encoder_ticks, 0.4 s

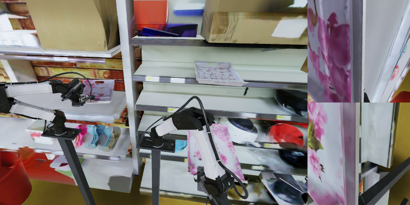R joints -138 132 78 -69 -33 -55, -139 -561 171, 71 -11 -70, -70 0 -71, 3. L joints -44 41 32 -49 -31 43, 194 242 325, 68 4 -73, -71 -19 -68, 3. Camera -628 -389 855, 85 14 -50, 16 -99 0
478,3550,2931,1263,1672,1418,3,1544,2512,2411,1485,1701,2536,3

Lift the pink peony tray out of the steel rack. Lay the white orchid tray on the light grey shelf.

447,3524,2942,1051,1622,1291,0,1776,2512,2332,1726,1952,2875,0
